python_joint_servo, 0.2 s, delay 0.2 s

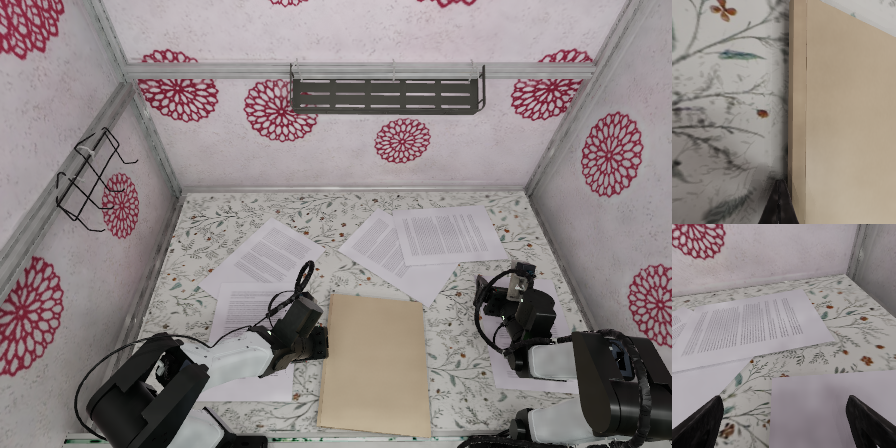R joints -7 84 12 52 -3 6, 353 -334 81, 94 -5 -33, -9 -99 -11, 91. L joints -39 82 28 -4 4 -42, 229 100 14, 38 -40 -84, -7 -91 40, 0. Camera -131 70 883, 64 -1 -77, -1 -100 0
right.servo_j([-0.121, 1.475, 0.215, 0.916, -0.059, 0.102])
right.gripper.move(0.091)
left.servo_j([-0.688, 1.432, 0.492, -0.062, 0.070, -0.727])
left.gripper.move(0.000)

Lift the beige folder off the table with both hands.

right.servo_j([-0.248, 1.294, 0.156, 0.769, -0.372, 0.265])
right.gripper.move(0.082)
left.servo_j([-0.728, 1.626, 0.667, -0.066, 0.075, -0.725])
